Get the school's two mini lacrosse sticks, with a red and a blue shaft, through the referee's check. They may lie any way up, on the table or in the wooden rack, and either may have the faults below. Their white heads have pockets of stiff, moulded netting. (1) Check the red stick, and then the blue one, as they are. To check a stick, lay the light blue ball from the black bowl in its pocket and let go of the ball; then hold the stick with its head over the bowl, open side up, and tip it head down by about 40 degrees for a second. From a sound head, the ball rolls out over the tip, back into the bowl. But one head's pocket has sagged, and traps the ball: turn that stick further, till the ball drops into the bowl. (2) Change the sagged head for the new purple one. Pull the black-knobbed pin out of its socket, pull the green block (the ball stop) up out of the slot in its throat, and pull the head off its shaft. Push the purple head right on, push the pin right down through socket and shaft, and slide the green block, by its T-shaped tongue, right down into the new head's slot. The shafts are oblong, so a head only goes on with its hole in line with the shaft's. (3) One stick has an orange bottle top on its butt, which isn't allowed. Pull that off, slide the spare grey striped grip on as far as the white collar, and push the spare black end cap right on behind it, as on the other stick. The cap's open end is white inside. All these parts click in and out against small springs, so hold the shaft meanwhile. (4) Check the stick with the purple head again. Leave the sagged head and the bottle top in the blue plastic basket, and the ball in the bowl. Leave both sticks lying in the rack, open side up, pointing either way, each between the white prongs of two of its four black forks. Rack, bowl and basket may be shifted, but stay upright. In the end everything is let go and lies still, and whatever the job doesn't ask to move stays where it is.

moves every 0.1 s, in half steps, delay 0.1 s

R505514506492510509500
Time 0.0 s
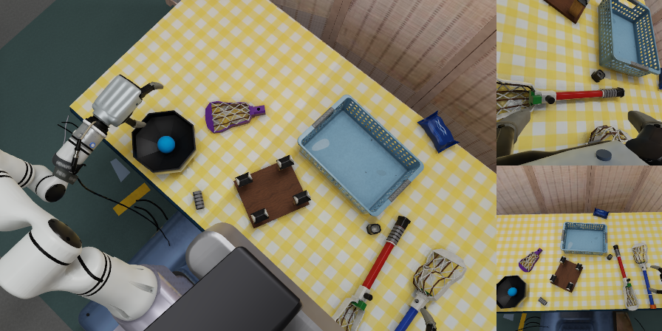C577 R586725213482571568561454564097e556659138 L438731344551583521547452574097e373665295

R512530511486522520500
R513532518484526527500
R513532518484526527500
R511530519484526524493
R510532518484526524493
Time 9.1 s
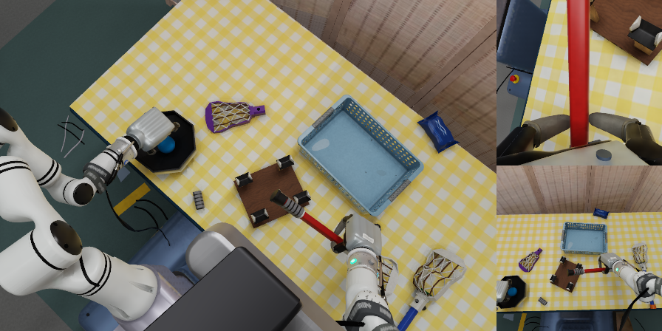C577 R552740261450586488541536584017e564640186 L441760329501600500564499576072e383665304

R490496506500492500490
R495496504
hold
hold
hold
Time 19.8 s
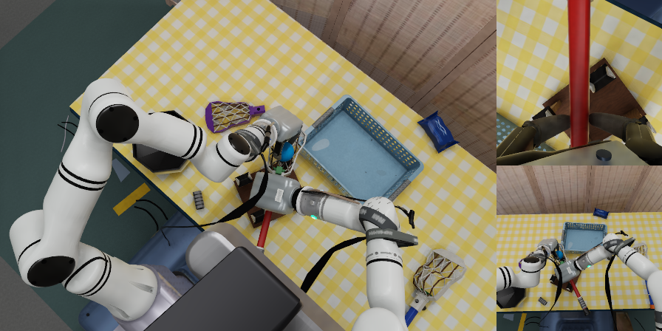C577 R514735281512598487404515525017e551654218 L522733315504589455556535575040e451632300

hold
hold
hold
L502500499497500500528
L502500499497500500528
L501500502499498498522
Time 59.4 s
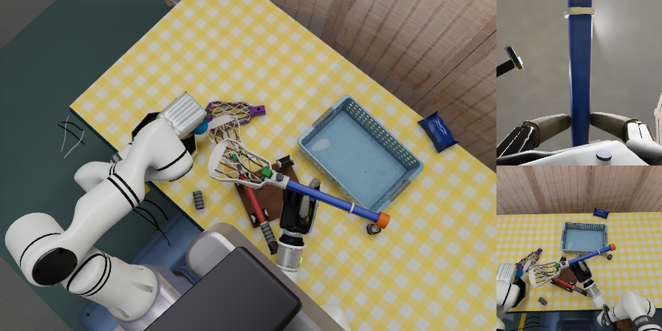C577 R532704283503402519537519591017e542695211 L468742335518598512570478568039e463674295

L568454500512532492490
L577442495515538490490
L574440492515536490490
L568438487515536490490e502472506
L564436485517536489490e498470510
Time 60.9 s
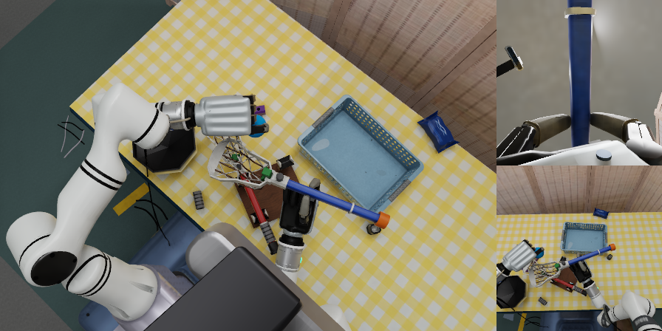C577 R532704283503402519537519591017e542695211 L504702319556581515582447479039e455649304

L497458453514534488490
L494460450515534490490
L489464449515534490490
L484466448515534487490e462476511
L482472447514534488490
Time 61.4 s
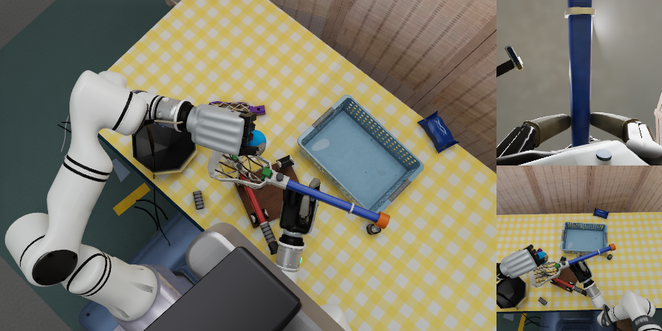C577 R532704283503402519537519591017e542695211 L502692306567574507566445449039e448643307

L483476449515534490490
L489504459512526492490
L492532472508518494490
L496548483503510497490e477536519
L499544493e470528517
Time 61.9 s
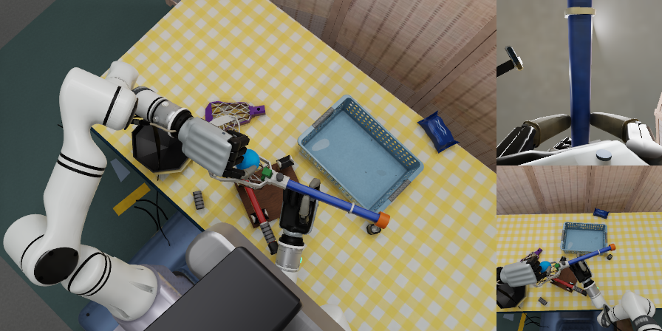C577 R532704283503402519537519591017e542695211 L499693297572569499549448430039e444644309

L500530500
L500524500
L502522499
L502520499e472512510
L502516499e465506511
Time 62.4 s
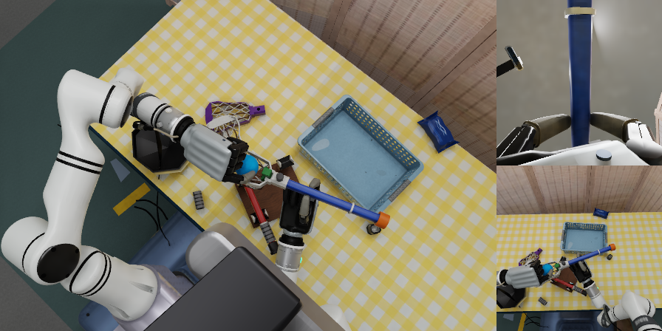C577 R532704283503402519537519591017e542695211 L499700296572569498548448429039e440650311

L501508502
L501508502
L500512500
L500516497e477512507
L502510499e472508508
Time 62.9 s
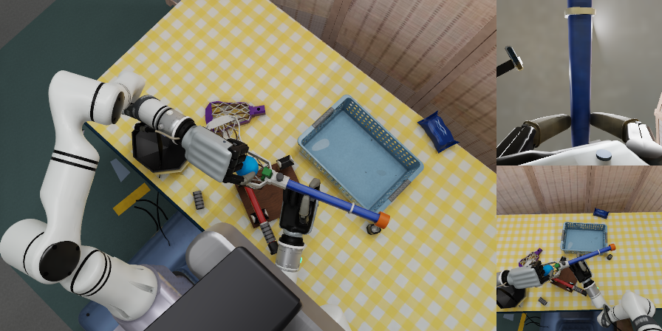C577 R532704283503402519537519591017e542695211 L499703296572569498548448429039e435651313

hold
hold
hold
hold
L500500500500500500528
L500500500500500500528
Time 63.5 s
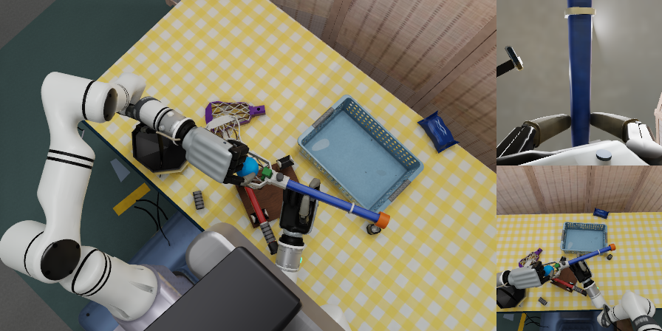C577 R532704283503402519537519591017e542695211 L499704296573569498548448430040e432652314

L500500500500500500522
L500500500500500500506
hold
hold
hold
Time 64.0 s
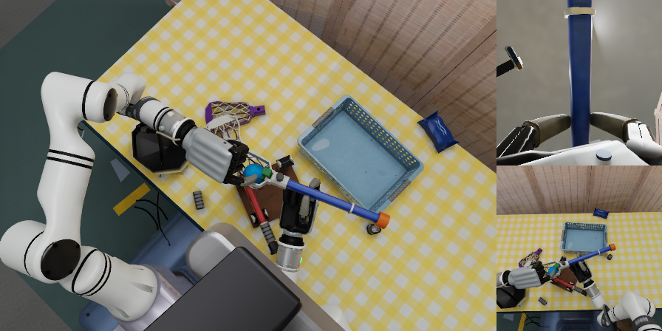C577 R532704283503402519537519591017e542695211 L499704296573569498548448430056e432651314

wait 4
R480504504498482501490 L500470500
R458508507496466501490 L500440500
R446508507493460498490 L508438501498504513496
R446508504493460498490 L513454500496510527500
R446508504493460498490 L517480504500512531494e506440479
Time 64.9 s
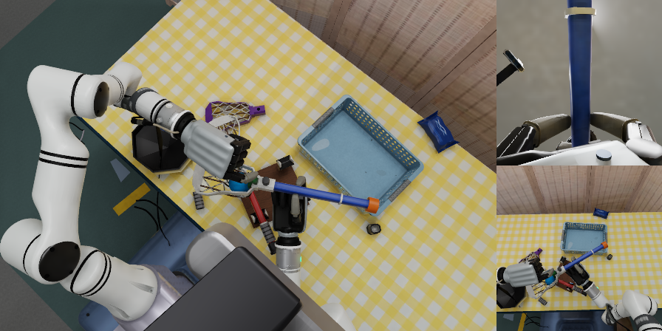C577 R525705284499403523516522596017e543692212 L499695296567574495550449430056e432642312

R447510506495460497490 L518498506502512533495e510462484
R447508506496460498490 L517510504502512533491
R447508506493460498490 L518508503502512533493
R446508507493460498490 L517512501500512534492
R447508506495460497490 L518514500500514534495
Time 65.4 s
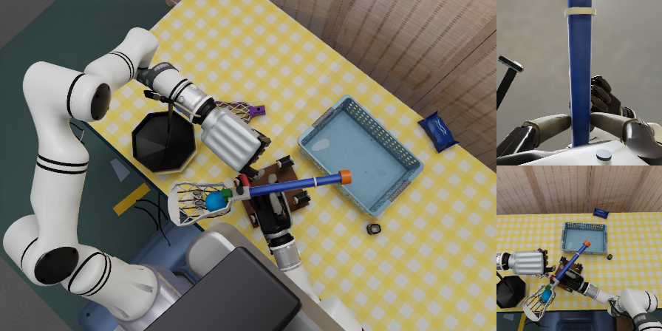C577 R512707286491404526482528594017e543688216 L503695297540591487557464426045e437634308

R449508504496464498490 L517516501500514531500
R456508503496468498490 L516516500501512526500
R463508503499476498490e494504502 L510514497500510518500
R473506502499482498490e497506500 L508518494501508510500
R480504501497486500490 L505520493500504506500
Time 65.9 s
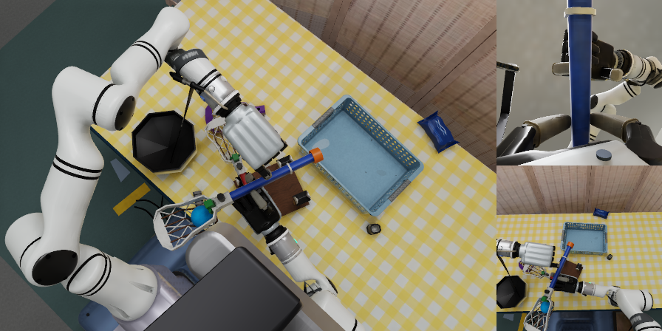C577 R501709287483405526457531585017e541687219 L506699298517597484557477421041e445638306

R484502503499488498490 L502520493
R483502501499488498490 L502518496500502503500
R484502500498490501490 L503518497
R484502500498490501490 L503516497501502504500
R484502500498490501490 L502516496
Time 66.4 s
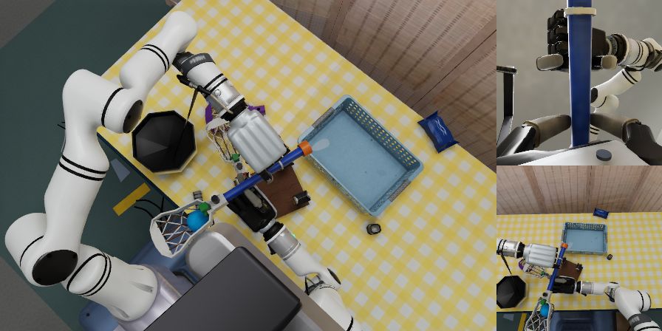C577 R497709287480405526449533579017e540688219 L507703297514598483556478420041e447641306

R490500501500494500490 L502510496
R494500500 L502506496
hold
hold
hold
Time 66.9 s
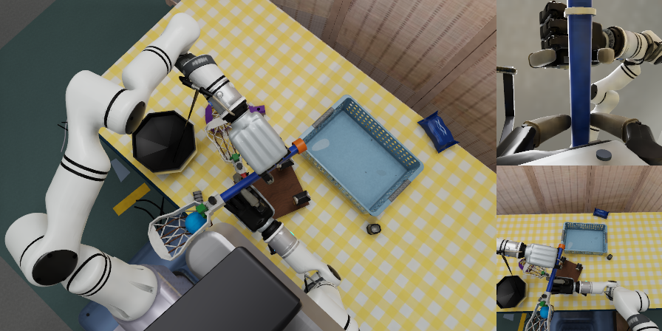C577 R496710288480406526446533577017e538689220 L507704297513598483556479420041e447642306

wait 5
L500508497
L502516496
L500520494500502503500
L502516496
L499510498
L497512500
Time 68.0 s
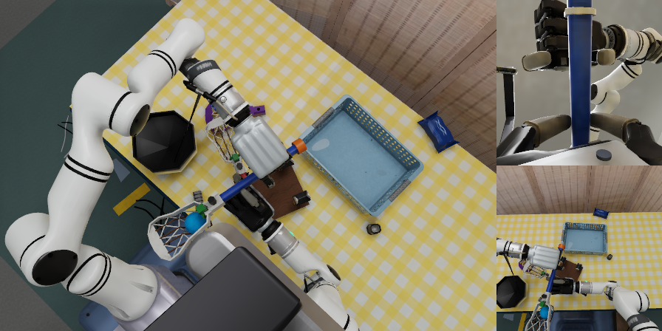C577 R496710288480406526446533577017e538689220 L508707295512598483556480419041e449644306

L499514498
L500518497501500502500
L499512498
L497506500500502500462
L499502498500502500462
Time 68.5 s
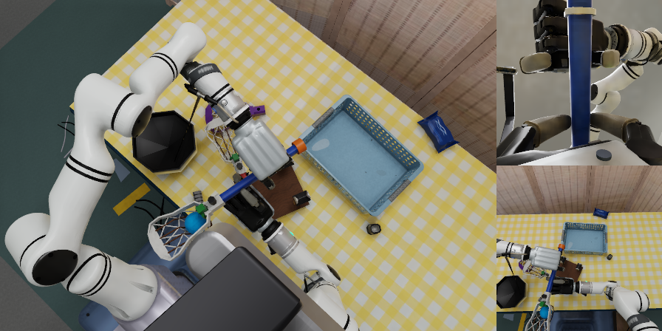C577 R496710287480405526446533577017e538689220 L508710295512598484556481419028e449645306

L497500497500500500488
L497500497500500500488
L499498498500500500488
hold
hold
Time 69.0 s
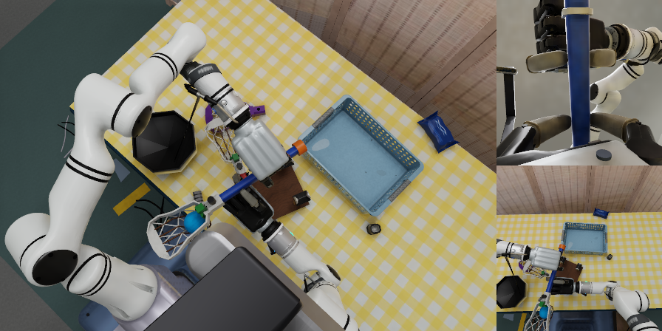C577 R496710287480405526445533577017e538689220 L508710295512598485556481419016e449645306

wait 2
R501500502500500500525
R501500502500500500525
R501500502500500500517
R497502497500498500506
hold
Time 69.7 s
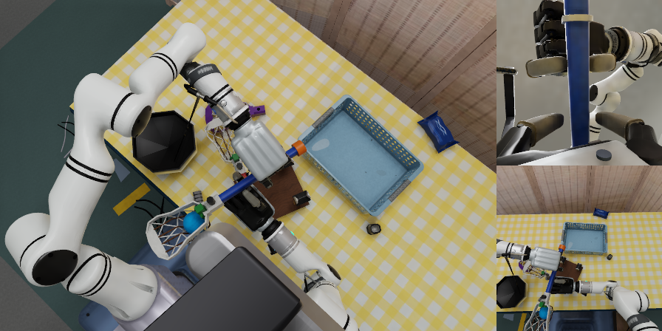C577 R496709288480405526446532578032e538689220 L508710295511598485555481419016e449644306

hold
hold
R489524509496502498500 L479504518498490501490
R477546519495504497500 L454510536500480503490
R479538515496504498500 L458512533501482504490
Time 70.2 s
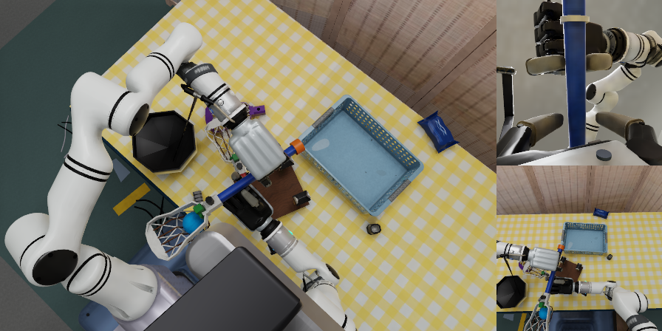C577 R494712289479406527446534577032e538690220 L506710297513598485558480421016e447643307

R504524499490508495500 L458512533502482506490
R528518487485514492500 L449514538501478504490
R537520485481518493500 L436518549501472507490
R537516482481518493500 L438518547501472507490
R538512480479516491500e546452487 L439518549502472506490
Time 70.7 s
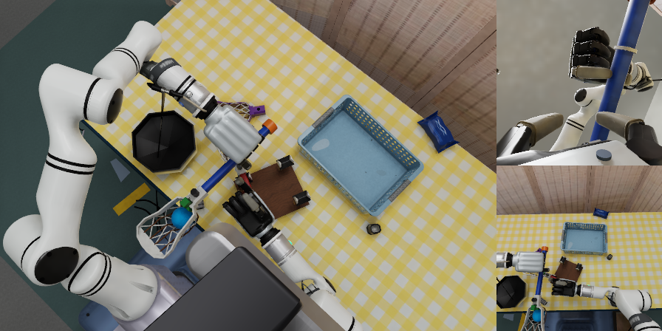C577 R497719287477411539456545578032e541686219 L493713306512599488572483433016e439638309

R541510481479516491500e545452482 L438518547501472504490
R528504487488512495500 L458512531500482503490
R525502489489512496500 L459512532498482504490
R528500490485516495500 L451514539501478504490
R535500489481518493500 L438518547502472506490
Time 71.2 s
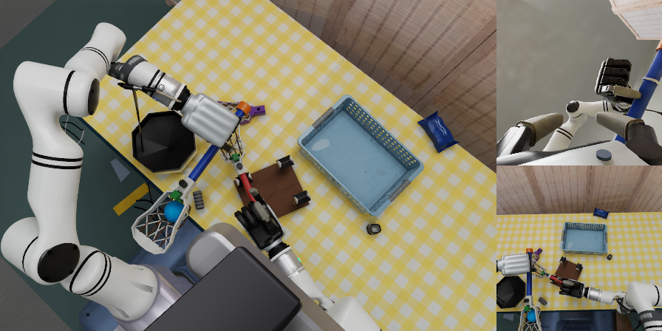C577 R504721283477418553469558576032e549677216 L482716315511599491584486448016e430637310

R523500493488512495500 L458512531500482503490
R517492499490512495500 L458512531500482503490
R516484500488516495500 L450514537500478503490
R518476503485520495500 L437518546500472506490
R513484502489512496500 L458512531501482504490
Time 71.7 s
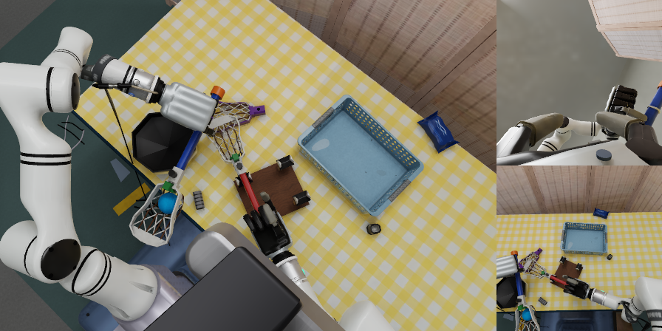C577 R510719281481427565483568571032e553668216 L470719325510599493593488464016e423637312

R499486496503500503500 L458512531501482504490
R490486488512492505500 L449514536500478503490
R484486482515488505500 L434520546500472506490
R491492489511492504500 L455514530500482503490
R491498489511490504500 L456512529500482503490
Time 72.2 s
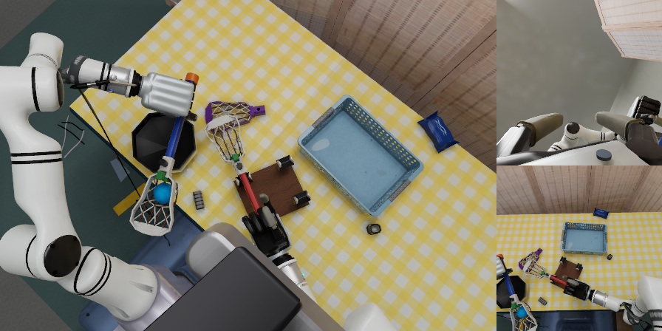C577 R509715279481423561479564574032e554667215 L459722333509600495598491481016e416639312

R488500486515486505500 L449514536500478503490
R484502482518484506500 L437518543500474506490
R490502488511490504500 L455514530501482504490
R490504488511488504500 L454512529501482504490
R488502486515484505500 L445514534500478503490
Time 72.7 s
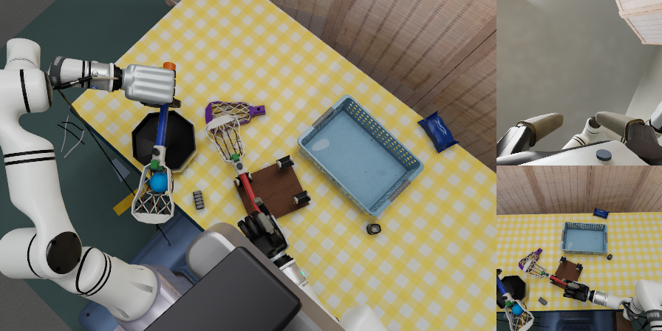C577 R506715276479416550469554578032e553675213 L448725341507600497600493497016e410641312

R483504483518482506500 L434518543501474504490
R488502489512490505500 L455516528500482503490
R490504488512490505500 L455514525500482503490
R487502485515486505500 L448516531500478503490
R484504482520482504500 L433520539500474506490
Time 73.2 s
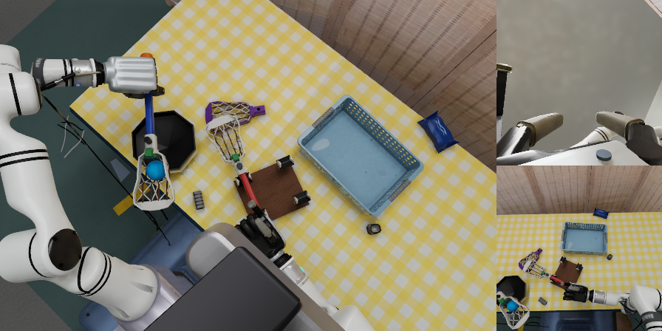C577 R503715273479409537457542580032e550684212 L436728350506600498599494515016e404644312

R488502486513488502500 L455516525501484504490
R495502494506496500500 L455514525501484504490
L445516531500478503490
L430520538501472504490e465514490
L454516523500482503490
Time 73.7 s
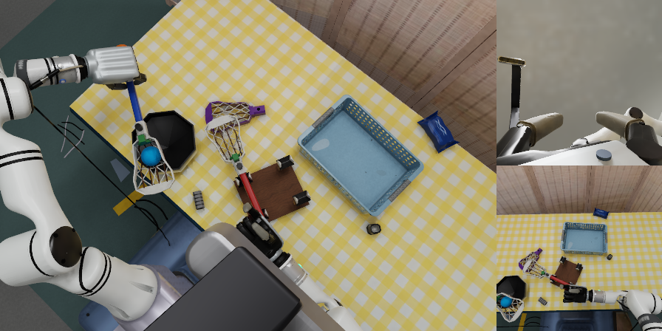C577 R501716271478407529451536579033e547690211 L423731358503600500594497533016e399647311

L454512523500484503490
L444514529501480504490
L429520534502474506490
L453514522500482503490
L453514522500482503490
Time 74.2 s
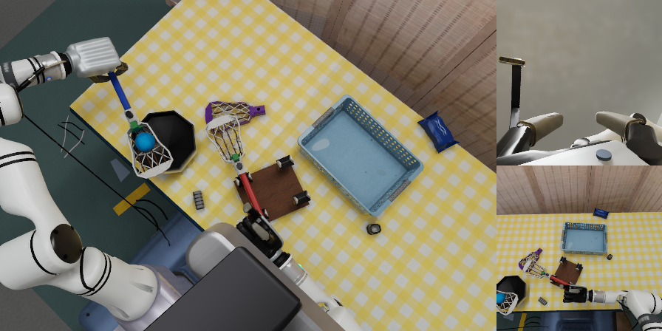C577 R501716271478407529451536579033e547690211 L410734365501600501588499548016e393650309

L444516527503478503490
L429520531501472504490
L453514519500482503490
L456512519503484503490
L456512519501484502490
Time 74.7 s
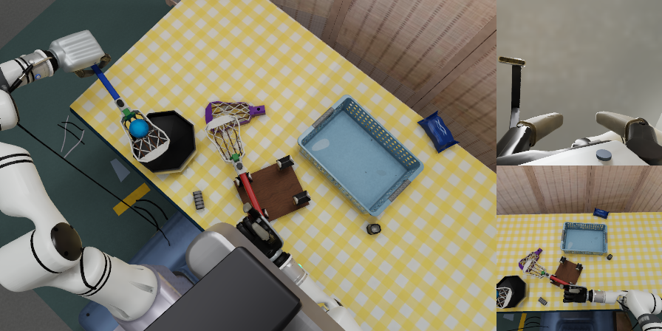C577 R501716271478407529451536579033e547690211 L399737371499600503579499562016e390654308

Re508500491 L450514519500482503490
Re508500491 L460512515500486503490
L475508508501492502490
L480506507501492502490
L480506507500492500490
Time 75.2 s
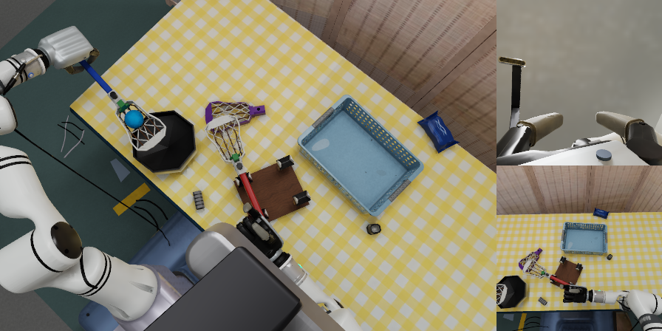C577 R501716271478407529451536579033e547690210 L390739375497600504572500570016e388657307

L478506508498492501490
L481508506500494503490
L481506506501494502490
L480506504500494500490
L481506506498492501490
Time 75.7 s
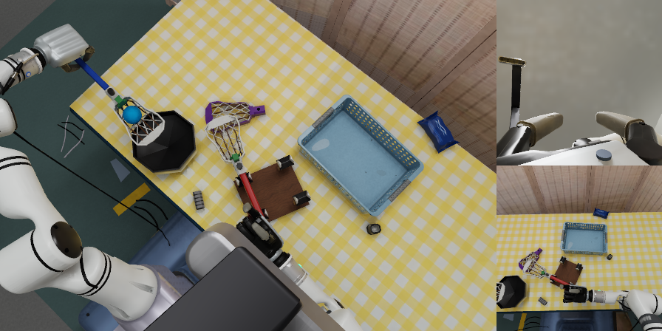C577 R501716271478407528451536579033e548690210 L387740377497600504568499573016e387658307

L485506504500494503490
L491504502
L496500501
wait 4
L502480496508498509490
L508460494516498515490
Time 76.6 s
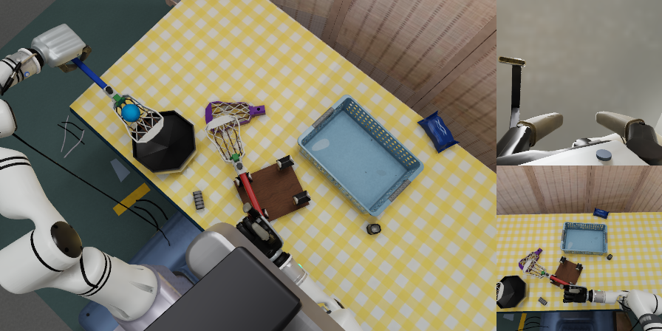C577 R501716271478407529451536579033e548690209 L384740377494600505566501575016e387657306

L522446492519498516490
L525448489519498516490
L527452482519498516490
L527452482519498516490
L530452480519498516490
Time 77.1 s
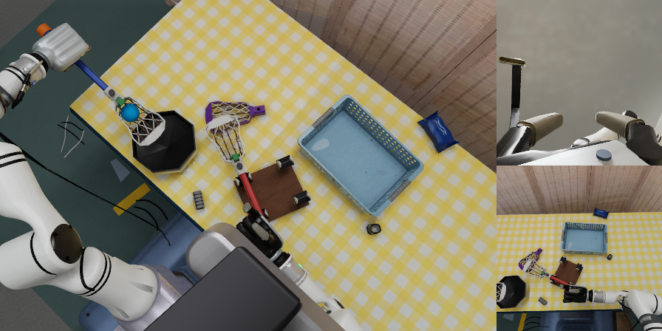C577 R501716271478407529451536579033e548690209 L388729374476595521566500576016e393639306

L530450480518498519490
L533450477518498519490
L537452476518500519490
L539456472519500516490
L539458469518500519490
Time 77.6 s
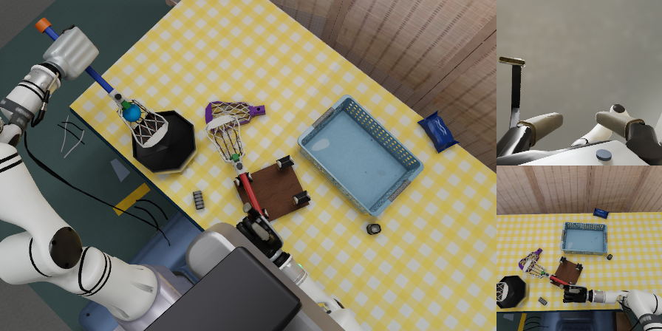C577 R501716271478407529451536579033e548690209 L395718368459583537566499575016e398627303

L524474482511500509490
L512490495
L498496501
hold
hold
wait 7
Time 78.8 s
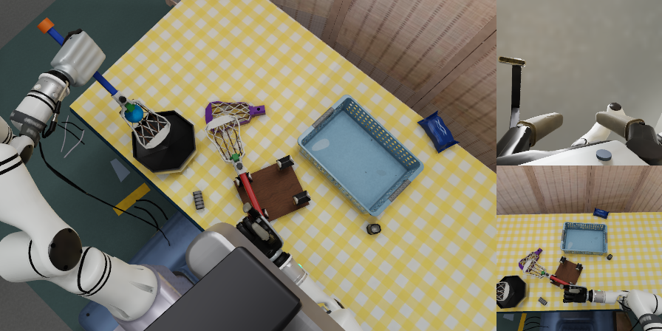C577 R501716271478407529451536579033e548690209 L399713365454578542566499575016e400624302

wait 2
L521488503508510504490
L539476506515520508490
L552476503516524510490
L551478499515524508490
L553478494515524508490
L552478493516524510490
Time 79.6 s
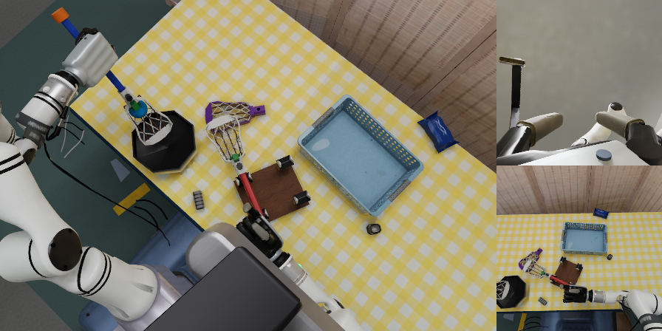C577 R501716271478407529451536579033e548690209 L409707366457568559578495562016e400626303

L553480489516524510490
L554480486515524508490
L553482482515524508490
L551484480516524510490
L552488477513524510490
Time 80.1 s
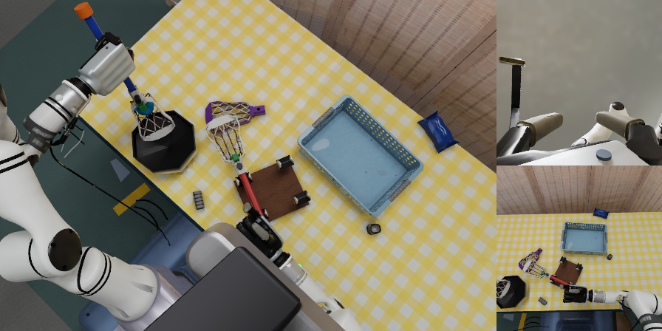C577 R501716271478407529451536579033e548690209 L422701364465553577590495543016e401628304

L550488476513524510490
L550488473515524508490
L549492469515524508490
L537492463517524504490
L524492461516522500490
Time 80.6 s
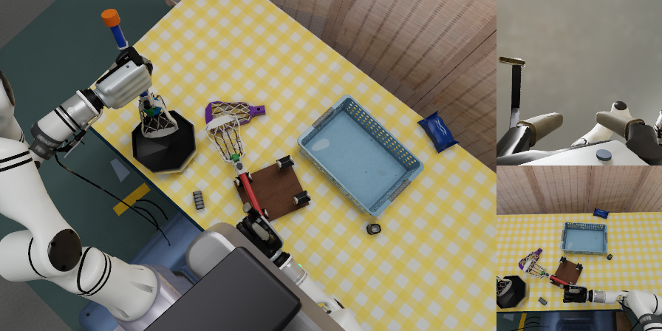C577 R501716271478407529451536579033e548690209 L434697357480538590597499523016e402631306

L513492460516520497490e470532505
L513492460516520497490e466530500
L510494460516522497490
L509496458517522499490
L508496457517520499490
